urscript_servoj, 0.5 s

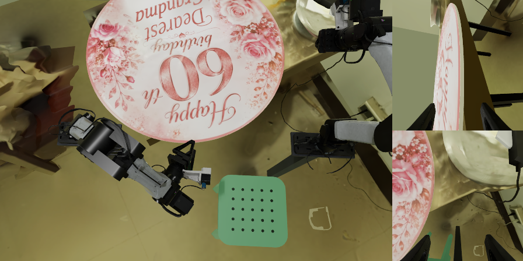R joints 6 69 60 -54 0 0, 288 -371 420, 46 5 -89, 10 -99 0, 65. L joints -123 129 65 -41 -76 -28, -34 46 266, 85 -47 -23, -30 -6 -95, 55. Camera -259 25 1187, 30 1 -95, 5 -100 0
servoj([0.1026, 1.2011, 1.0429, -0.9364, 0.0051, -0.0032]) # right
rq_move(79) # right
servoj([-2.1511, 2.2580, 1.1282, -0.7141, -1.3185, -0.4822]) # left
rq_move(108) # left

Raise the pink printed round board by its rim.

servoj([0.1038, 1.2011, 1.0429, -0.9362, 0.0051, -0.0032]) # right
rq_move(76) # right
servoj([-2.0366, 2.1997, 0.9672, -0.1739, -1.3206, -0.0285]) # left
rq_move(143) # left
